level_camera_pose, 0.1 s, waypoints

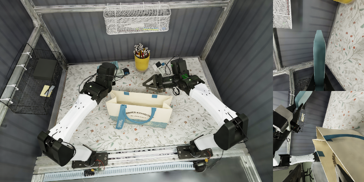R 48 645 438, -94 35 5, 35 90 25, 56. L -163 621 523, -13 45 88, 20 89 -42, 12. Camera 946, -1 85 53, 100 1 0
R512661359406535505535590525056 L459655381487545588520589458012

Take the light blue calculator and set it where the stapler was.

R513655360403520510521596518057 L466648376497531595516594470000
